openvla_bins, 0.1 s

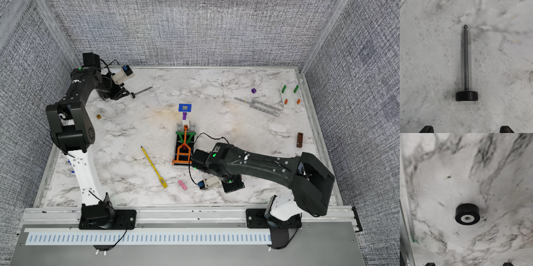R 128 175 866, 33 37 87, -24 -86 46, 50. L -335 -195 1049, 38 0 92, 56 80 -23, 50. Camera 923, 2 -48 -87

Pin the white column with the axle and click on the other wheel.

130 131 133 128 128 127 140 128 128 128 128 128 128 137
